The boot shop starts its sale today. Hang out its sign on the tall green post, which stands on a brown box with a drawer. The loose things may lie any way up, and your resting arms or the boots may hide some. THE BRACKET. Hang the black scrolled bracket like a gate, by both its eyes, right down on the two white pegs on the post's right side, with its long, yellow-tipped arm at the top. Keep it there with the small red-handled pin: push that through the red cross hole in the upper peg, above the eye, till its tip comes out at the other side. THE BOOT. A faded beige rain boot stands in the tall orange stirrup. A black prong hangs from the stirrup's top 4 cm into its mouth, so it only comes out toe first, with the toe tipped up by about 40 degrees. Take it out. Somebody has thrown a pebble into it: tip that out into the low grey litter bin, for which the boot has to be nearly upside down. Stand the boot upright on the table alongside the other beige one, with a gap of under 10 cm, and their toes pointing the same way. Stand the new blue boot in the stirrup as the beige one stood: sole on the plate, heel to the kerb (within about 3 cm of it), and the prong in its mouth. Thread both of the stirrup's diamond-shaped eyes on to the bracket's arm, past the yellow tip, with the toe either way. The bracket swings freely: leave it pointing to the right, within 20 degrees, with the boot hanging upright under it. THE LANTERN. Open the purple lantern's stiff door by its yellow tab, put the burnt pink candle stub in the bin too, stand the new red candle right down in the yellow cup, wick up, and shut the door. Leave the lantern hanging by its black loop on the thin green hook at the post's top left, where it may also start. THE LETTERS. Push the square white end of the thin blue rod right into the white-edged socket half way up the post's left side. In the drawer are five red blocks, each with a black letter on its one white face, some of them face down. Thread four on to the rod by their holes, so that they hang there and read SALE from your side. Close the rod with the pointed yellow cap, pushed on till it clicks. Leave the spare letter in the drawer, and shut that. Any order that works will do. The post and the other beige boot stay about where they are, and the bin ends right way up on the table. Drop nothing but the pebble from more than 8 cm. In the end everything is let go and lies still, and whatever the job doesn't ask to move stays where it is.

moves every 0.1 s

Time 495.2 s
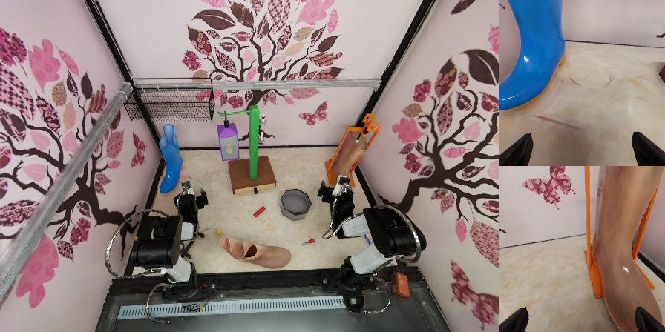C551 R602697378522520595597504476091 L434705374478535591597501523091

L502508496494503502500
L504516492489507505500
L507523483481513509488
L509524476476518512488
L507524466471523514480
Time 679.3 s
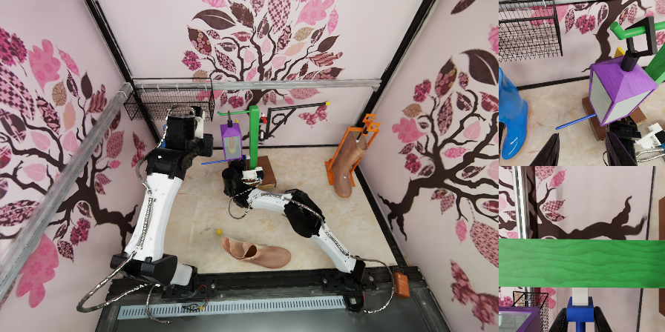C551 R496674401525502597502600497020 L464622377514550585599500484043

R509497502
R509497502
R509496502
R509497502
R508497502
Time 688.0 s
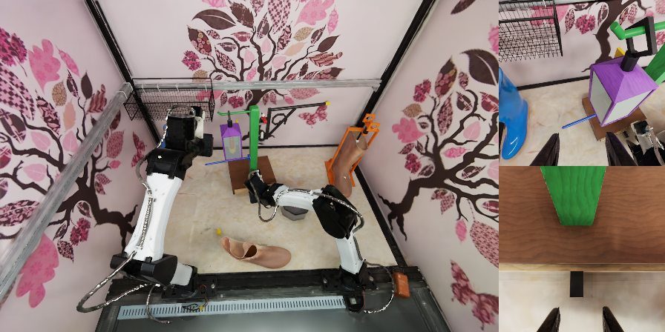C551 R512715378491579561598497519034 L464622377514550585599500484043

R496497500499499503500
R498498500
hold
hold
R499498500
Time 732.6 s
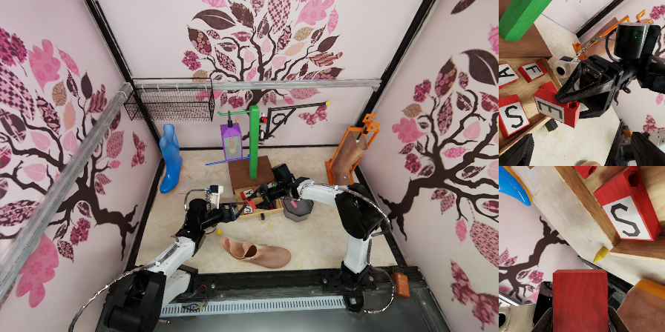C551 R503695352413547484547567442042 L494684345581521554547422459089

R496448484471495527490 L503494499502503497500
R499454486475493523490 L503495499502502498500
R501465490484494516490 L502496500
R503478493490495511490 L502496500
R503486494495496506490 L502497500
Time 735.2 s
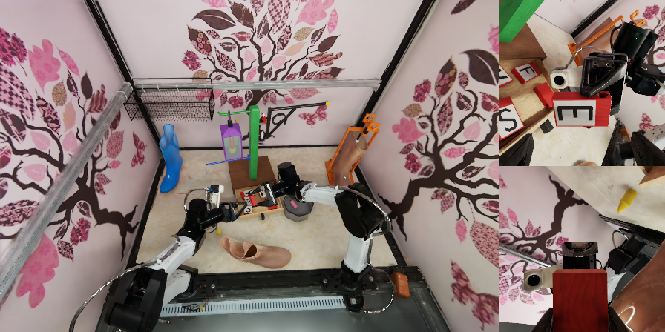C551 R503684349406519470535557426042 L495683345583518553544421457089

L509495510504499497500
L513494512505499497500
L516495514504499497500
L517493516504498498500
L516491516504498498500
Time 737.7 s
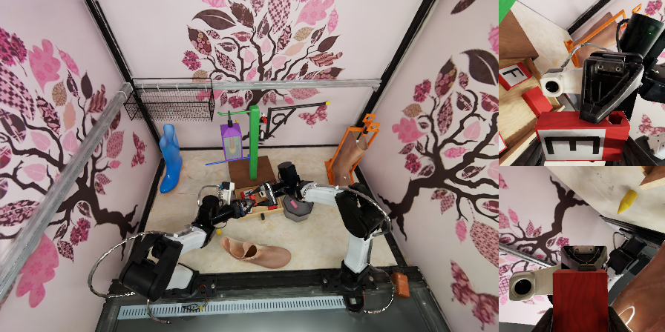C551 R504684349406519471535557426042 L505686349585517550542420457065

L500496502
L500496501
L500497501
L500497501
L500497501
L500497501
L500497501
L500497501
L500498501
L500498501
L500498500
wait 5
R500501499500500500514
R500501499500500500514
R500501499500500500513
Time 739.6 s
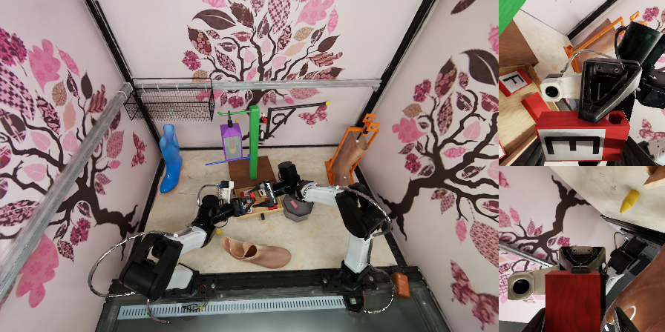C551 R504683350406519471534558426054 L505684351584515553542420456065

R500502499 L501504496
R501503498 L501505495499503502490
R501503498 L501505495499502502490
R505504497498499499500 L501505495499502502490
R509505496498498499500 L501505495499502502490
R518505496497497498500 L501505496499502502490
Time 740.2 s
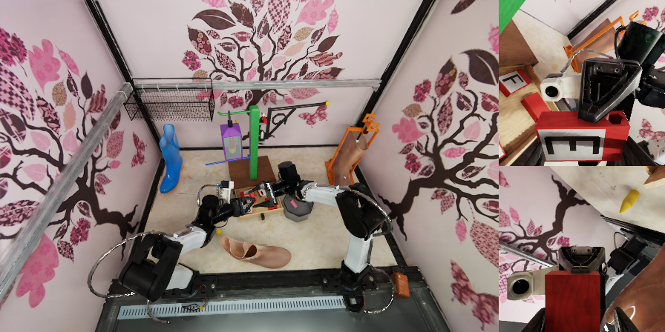C551 R504683349406519471535558427054 L505684350584516552542420456065

R527504497497497498500 L501504497
R538501502500499497500 L495504504496497500490
R545497508504501497500 L488504513494491498490
R545493507516503493500 L475503526489482496490
R539485505530504490500 L468507532484476494490
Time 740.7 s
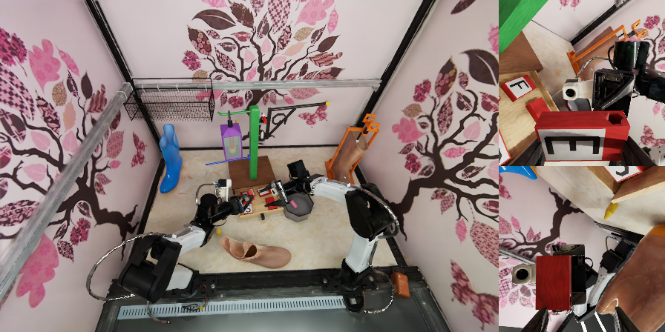C551 R517684351407527474537558428055 L501682354580514559544419460065

R537476499541504486500 L455510538478470490490
R538473497547503484500 L445515541474465487490
R542477497547503481500 L436518542473461484490
R544484498545503479500 L433519540474460483490
R546488499543503477500 L431519534477459481490
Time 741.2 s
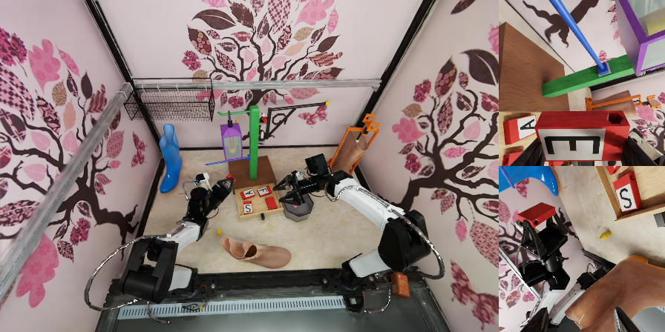C551 R530670347413550500547582466055 L479680371549516586539408495065

R546487500542502476500 L429520529479459479490
R547484501543501475500 L426524520481458478490
R547482501543501474500 L423528514482458477490
R548480501543501473500 L425526516485458477490
R549478501542501473500 L427522520488459477490
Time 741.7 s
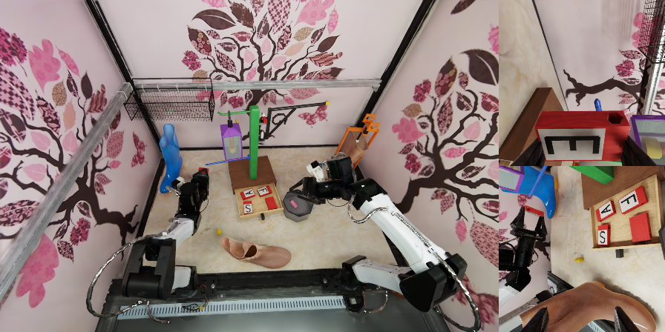C551 R546660344428562531568573509055 L451679381504519598511402519065

R549477501541501472500 L448519525491467481490
R549476501541502471500 L466519525492474485490
R548473501541502470500 L493522517492486490490
R548471501540503470500 L510524509491493494490
R546470501538504471500 L517528502491499496490
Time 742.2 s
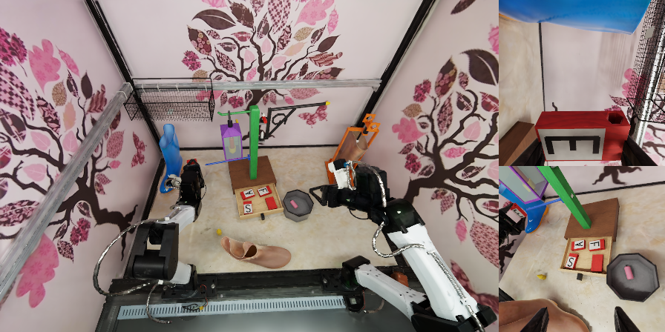C551 R562649339447556563585537538055 L442675390482519597493402518065

R543471500535504473500 L517529500490501497490
R535475500529504477500 L509529499490501498490
R529478501524504481500 L505528499491500498490
R519483502517503487500 L505528499491501498490
R513488505512503492500 L505528499491501498490
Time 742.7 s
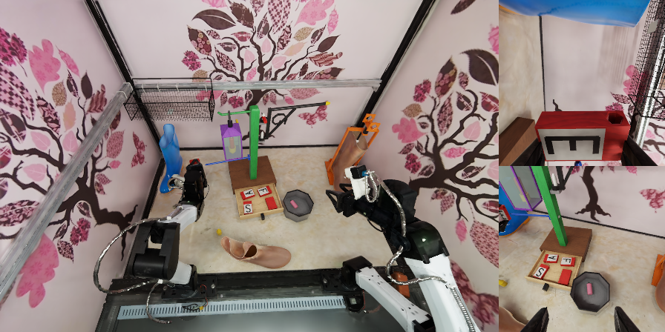C551 R572641335459544580590506543055 L444676391482519596493402518065

R508490506509503496500 L505528499491501498490
R506491507507503498500 L505527499491501498490
R505491508506503499500 L504524498492501498490
R504490509506502499500 L503517498494501499490
R504490508506502499500 L502509498497500499490
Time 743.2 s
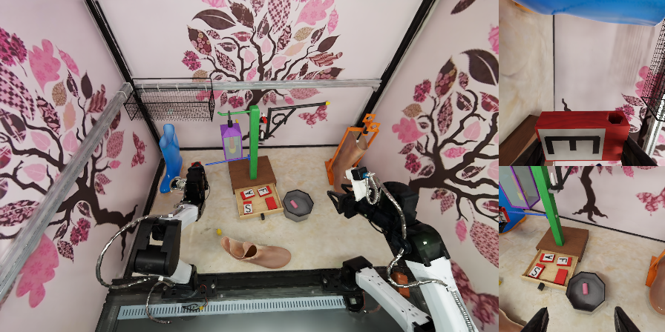C551 R573641335461543581590502543055 L445681390483526595491403525065

R504490508506502500500 L502506499
R503491507505502500500 L502503499
R501493505503501500500 L500502499
R500496503
R500498502
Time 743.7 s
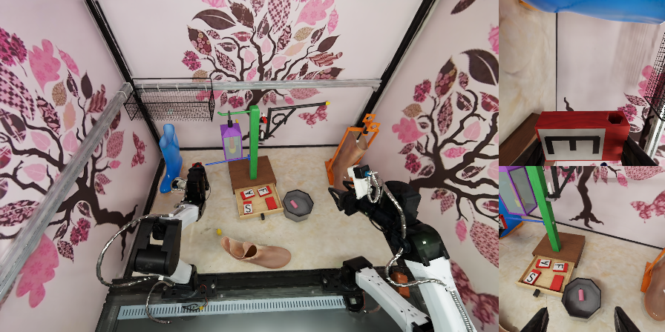C551 R574639337462540584591500541055 L445682390483527595491404526065

hold
hold
hold
hold
hold
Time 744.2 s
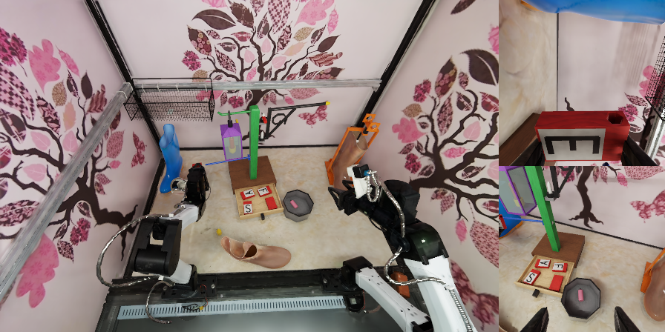C551 R574639337462540583591500541055 L445683390483527595491404526065

hold
hold
hold
hold
hold
hold
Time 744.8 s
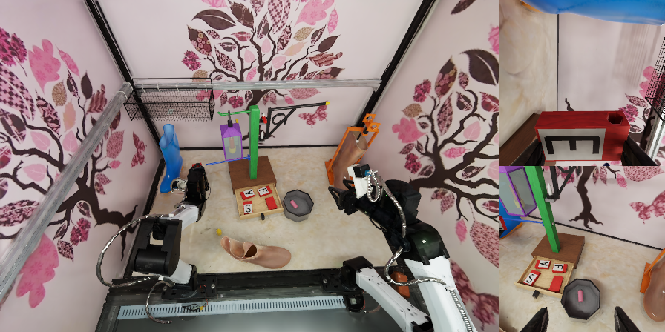C551 R574639337462540584591500541055 L445683390483527595491404526065

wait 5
L501499499
L502500499
L503500498
L504499498
L505498499
L505497500
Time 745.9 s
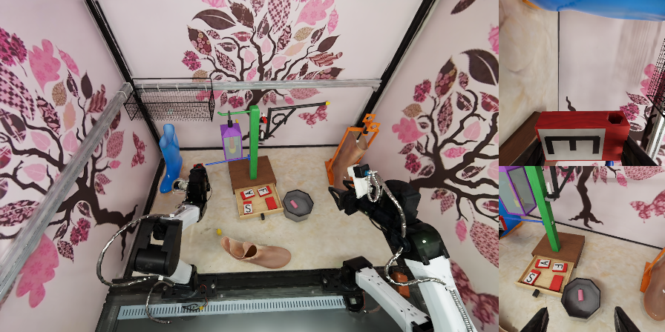C551 R574639337462540584591500541055 L447683390483528595491404526065

L505496501
L504497501
L503497502
L502497502
L500497502
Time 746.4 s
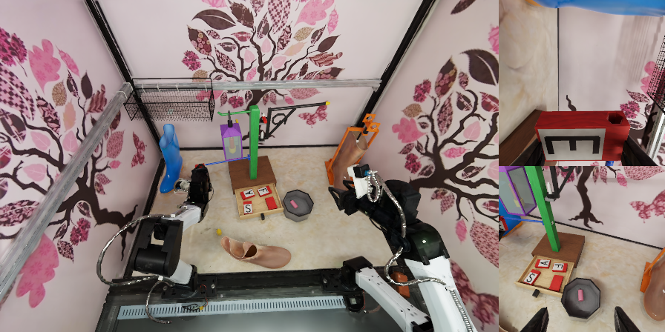C551 R574639337462540584591500541055 L448683389483527595492404526065

L500497502
L500497502
L500497502
L500497502
L500497502
L500497502
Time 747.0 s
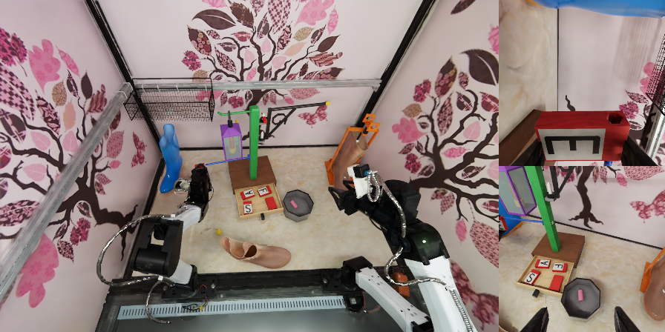C551 R574639337462540584591500541055 L448683390483527595491404526065

L501498502
hold
hold
L500502500
L500502500
hold
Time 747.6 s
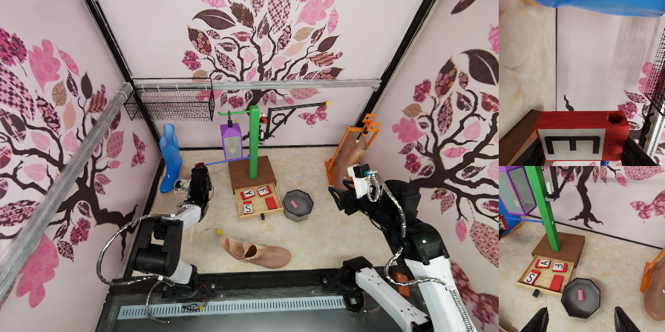C551 R574639337462540584591500541055 L448682390483527595491404525065

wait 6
L501500500
L502500500
L504500500
L505500500
L505500500500499499490
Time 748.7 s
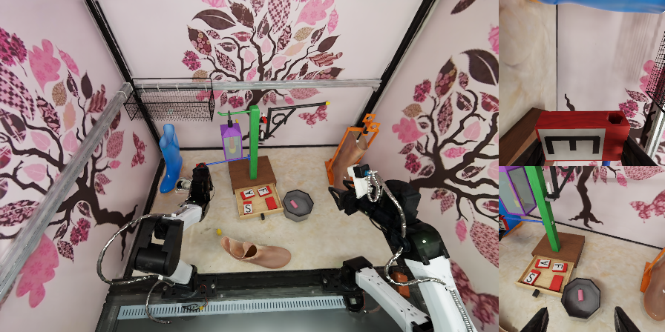C551 R574639337462540584591500541055 L450682390483527595491404526065

L505500500
L505500501
L505500501500498500490
L506500501
L506499501499498501490
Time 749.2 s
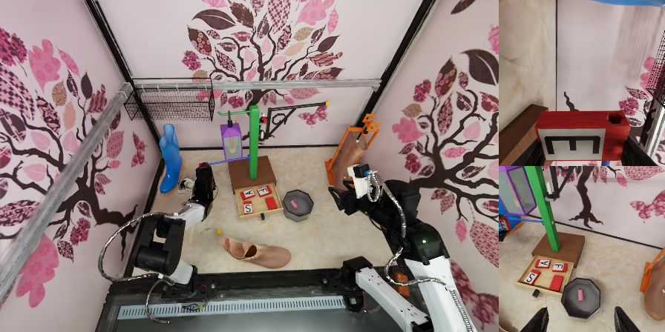C551 R574639337462540584591500541055 L453682391483527595491404526065

L504499501
L504499501
L504501500
L504502500
L505501501
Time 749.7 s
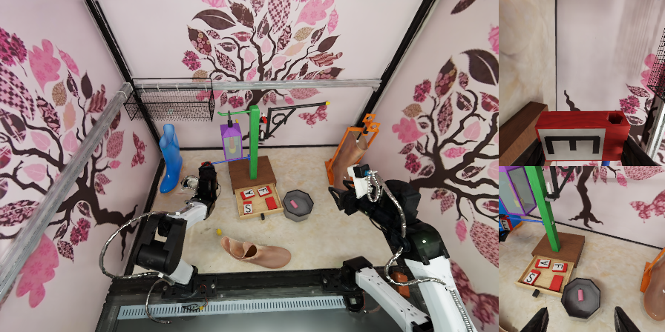C551 R574639337462540584591500541055 L456682391482527595492404526065

L506500501
L506500501
L506501501
L506501501
L505501501
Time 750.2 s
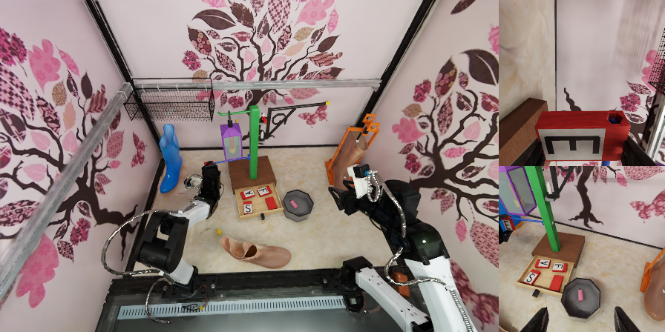C551 R574639337462540584591500541055 L459682392482527595492404526065

L506500501
L506501501
L506501501
L506501501
L505501501
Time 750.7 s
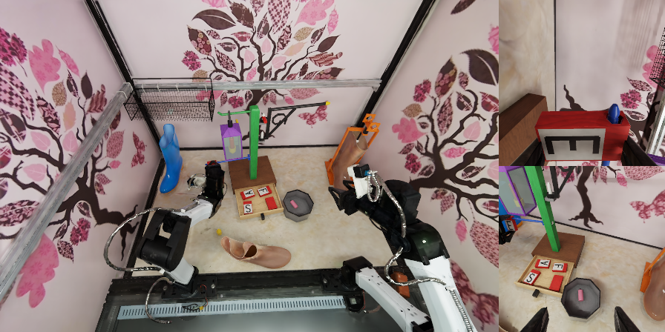C551 R574639337462540584591500541055 L462681393482527595492404526065

L505501501
L506501501500500500490
L506501501
L505501501
L504500501
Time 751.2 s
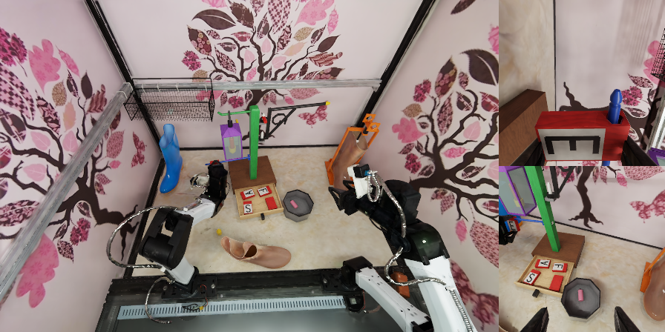C551 R574639337462540584591500541055 L465681393483527595492404526065

hold
hold
hold
hold
R498505504498502500500 L499501499500500500517
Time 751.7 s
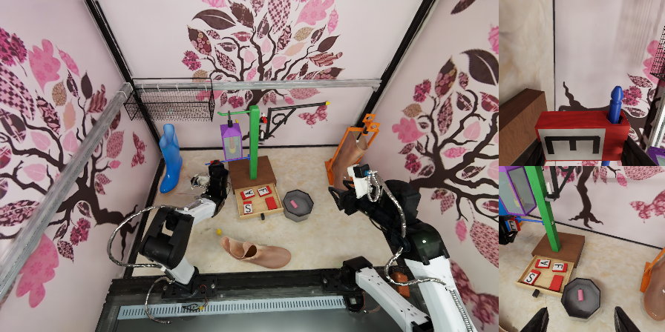C551 R574639337462540584591500541055 L466681393483527595492404526066

R497509508496503500500 L499501499500500500517
R489523516490503500500 L499501495499499500516
R482535523486504500500 L498501491
R470550529481504498500 L501501479497500503500
R463561532478506497500 L503499469496501504500
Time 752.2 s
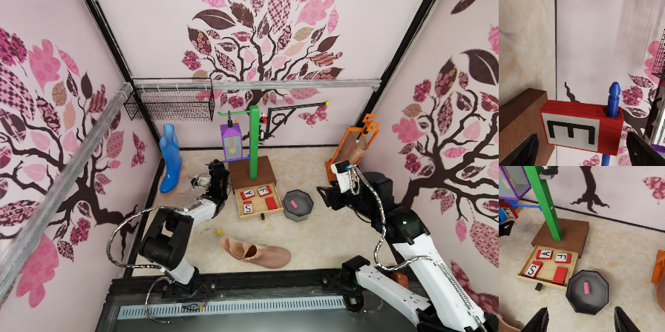C551 R566650344464555575591504541055 L466681391482528594492404527081

R459567532478507496500 L503499465492507513500
R459568531479509495500 L501501469488512521500
R459567528481510495500 L495505478484518532500
R458564526484510495500 L494510484480524539500
R457561525486510496500 L494510487479528542500
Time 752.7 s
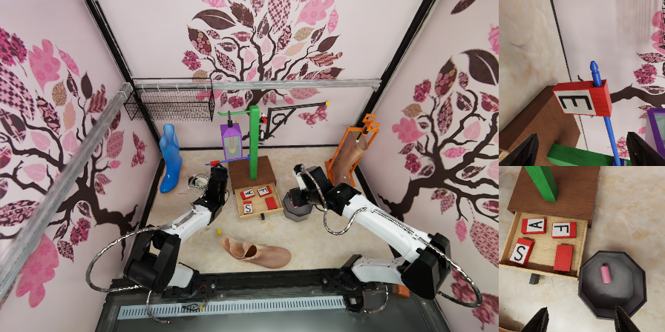C551 R548682355477581554594504534055 L467679382488536593523410538081

R454557526489510496500 L492505489481529543500
R456555524491510497500 L496497488484531542500
R459556521492509497500 L498495485485532541500
R470551516493507497500 L498495483486533540500
R477544513495505498500 L496496482486533540500
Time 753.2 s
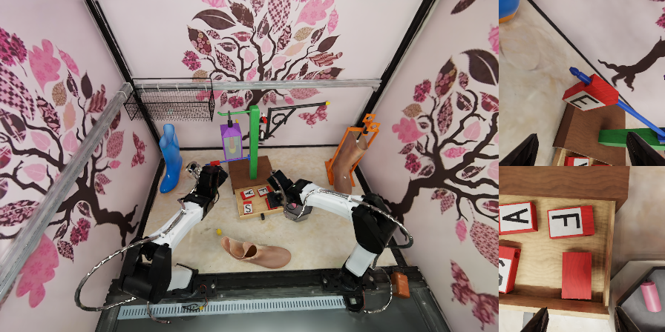C551 R532707362488590541597501526055 L464677379497549587572440536081

R486533511498503499500 L494497480487534539500
R491525511 L493497479487535539500
R495518507500501499500 L491497477489535537500
R499514504 L490495477490534536500
R500509500 L491494480492530530500
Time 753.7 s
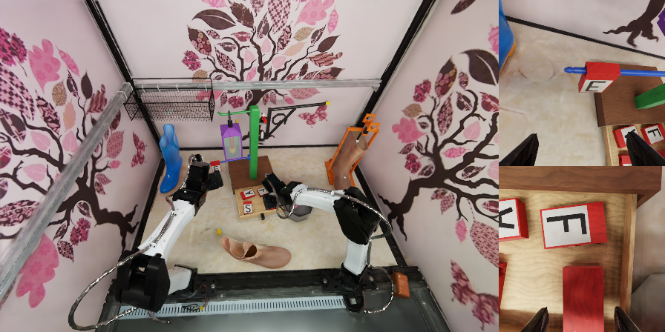C551 R529716365489591540597501525055 L459675374502561579598482511081

R500505499 L492492483494526525500
R502505498 L494492488497518516500
R503506497498501497500 L495491492499512510500
R503506497498501497500 L498492495501508505500
R503506497498501497500 L500492497501505502500
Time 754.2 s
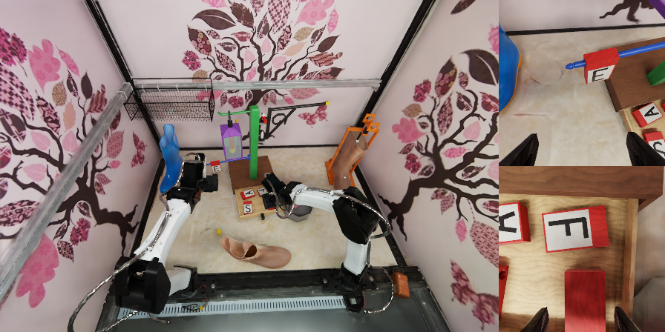C551 R529716366488591540597501525055 L456674371504565576600500495081

R503505496498501497500 L501493497502504500500
R503503497 L501493497502503500500
R502501498 L501492497502503500500
L500492497502503499500
L500493498
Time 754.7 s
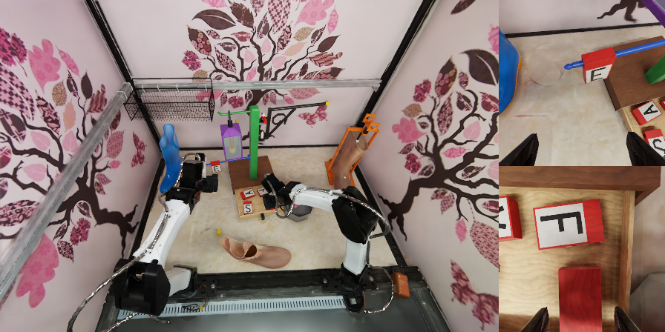C551 R530717365491592539597500523055 L456673371505565576600500493081

L500496499
hold
hold
hold
hold
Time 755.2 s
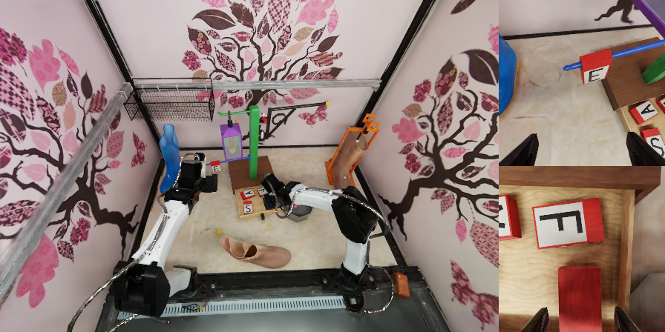C551 R530717365491592539597499523055 L457672370507564576600500492081

hold
R498503501501499501500
R497506502502498502500
R497510502
R499514500
R502519496499498499500
R504520494498498498500
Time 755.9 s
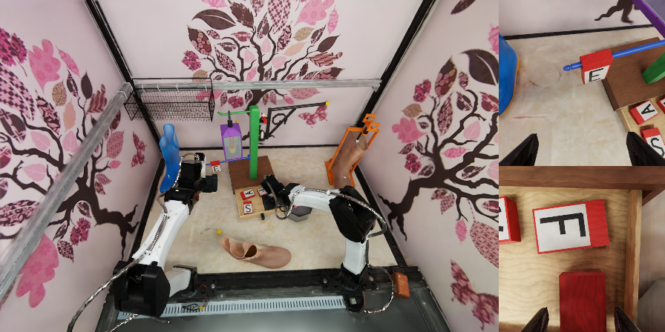C551 R529720366490591540597500523055 L456672370507564576600500492081

R504515495498498499500
R503510496
R502506497
R502505497
R502506497
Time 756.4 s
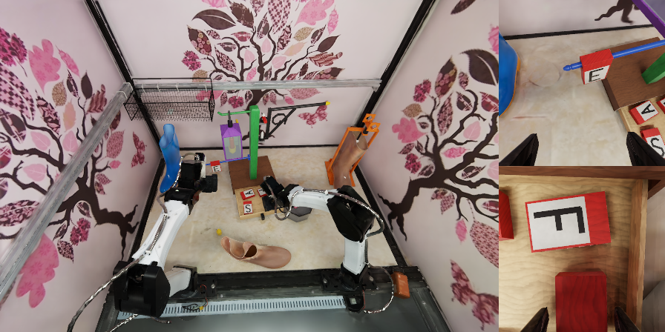C551 R529722366490591540597500524055 L456672370507564576600500492081

R502506497
R502505497
R500503498
hold
hold
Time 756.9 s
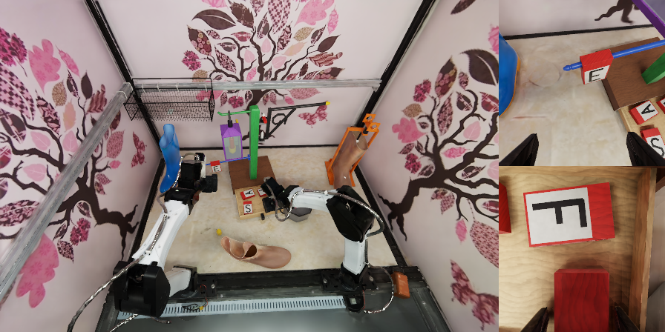C551 R529723365490592539597500526055 L456672370507564576600500492081

hold
hold
hold
R501500499500500500460
R501500499500500500460
R501500500500500500460
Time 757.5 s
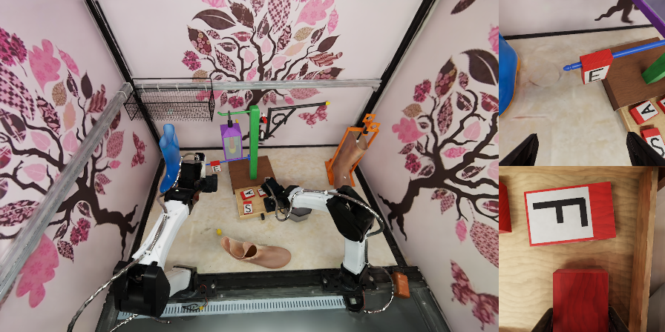C551 R529723365490592539597500526042 L456672370507564576600500492081

R500500500500500500460
R500500499500500500460
R502498498500500499490
R503496497499500498490
R504490497
R504485497
R503479498
R502473499
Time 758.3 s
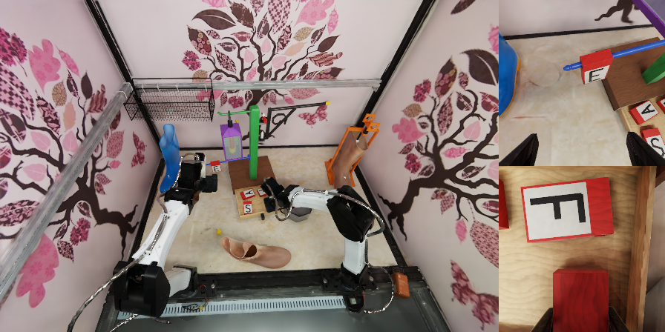C551 R530723364491593537597499526042 L456672370507564576600500492081

R500471502501500500490
R497470505503500502490
R495473506504500503490
R495476506504500503490
R496478506504500503490
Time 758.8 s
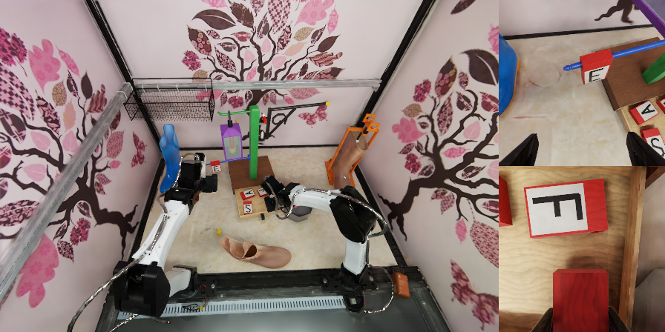C551 R531720363492593536597498526042 L456672370507564576600500492081

R496479506504500503490
R495479506504500503490
R495479506504500503490
R495481506504500503490
R497487505503500502490
